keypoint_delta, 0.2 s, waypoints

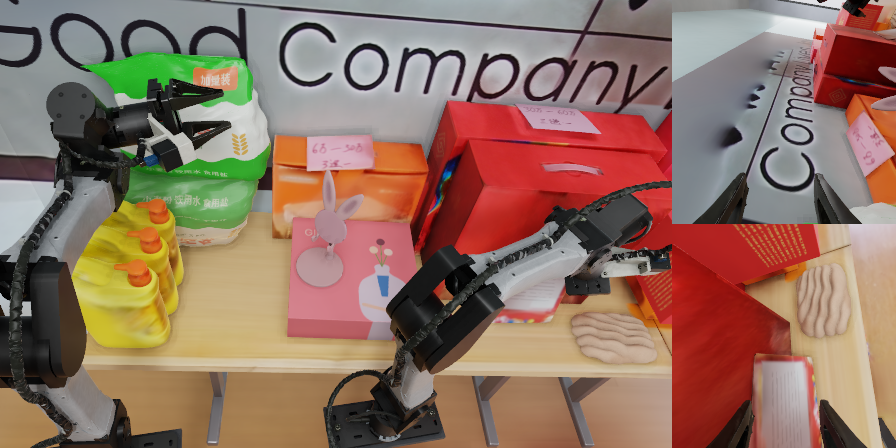R 521 651 483, 58 75 32, -1 40 -92, 50. L -126 442 584, 96 -13 25, 16 98 -11, 49. Camera 878, 8 76 65, 99 -11 0

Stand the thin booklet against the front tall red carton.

R494492495492498511497502503 L500500500501504500499496500
